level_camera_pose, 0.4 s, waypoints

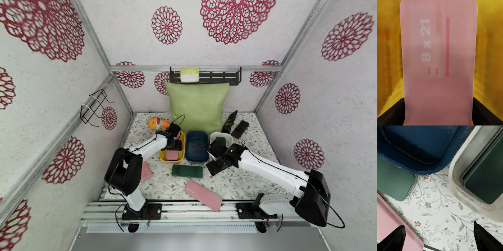R 160 682 259, -7 98 17, 88 -2 47, 85. L -108 728 412, 1 95 32, 100 0 -1, 76. Camera 793, 0 77 64, 100 0 0
R540671315493598517588498547085 L473682353501595532600500499076

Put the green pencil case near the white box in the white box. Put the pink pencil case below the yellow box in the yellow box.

R525677280483598509549501587086 L473682353501595532600500499035
